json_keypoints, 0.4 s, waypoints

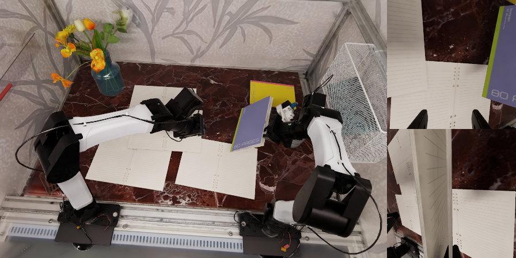R 270 -263 165, 31 57 -76, -19 -75 -64, 2. L 277 -47 150, 34 -46 -82, -4 -88 47, 46. Camera -162 -43 860, 53 2 -85, 6 -100 2
{"right": {"points": [232.6, -331.8, 256.0, 272.3, -254.9, 172.2, 268.1, -271.4, 158.0]}, "left": {"points": [236.4, 8.2, 248.3, 275.9, -75.7, 165.3, 278.5, -17.5, 134.0]}}

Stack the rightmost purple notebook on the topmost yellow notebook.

{"right": {"points": [270.1, -336.7, 246.1, 332.2, -271.7, 165.9, 325.3, -284.8, 152.5]}, "left": {"points": [263.8, 73.8, 239.8, 283.4, -6.4, 146.4, 291.7, 54.7, 119.8]}}
